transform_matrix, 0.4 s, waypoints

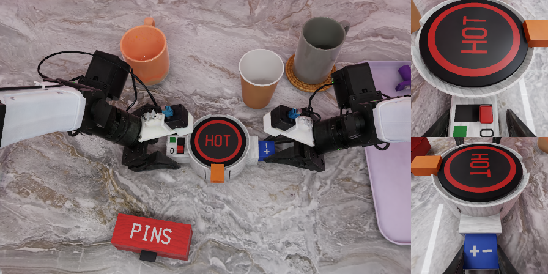R 318 -102 22, 2 82 -58, 100 -2 0, 34. L 318 80 25, -3 -71 -70, -100 3 2, 61. Camera -5 1 723, 45 2 -89, 1 -100 -2
right matrix: 0.012 1.000 0.021 0.318 0.576 -0.024 0.817 -0.102 0.817 0.002 -0.577 0.022; gripper: 0.034
left matrix: -0.013 -0.999 -0.035 0.318 -0.699 0.034 -0.715 0.080 0.715 0.015 -0.699 0.025; gripper: 0.061

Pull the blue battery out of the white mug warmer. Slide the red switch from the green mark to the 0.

right matrix: 0.013 1.000 0.021 0.317 0.577 -0.024 0.816 -0.102 0.817 0.002 -0.577 0.022; gripper: 0.000
left matrix: -0.024 -0.999 -0.027 0.321 -0.693 0.036 -0.720 0.082 0.721 0.001 -0.693 0.025; gripper: 0.062
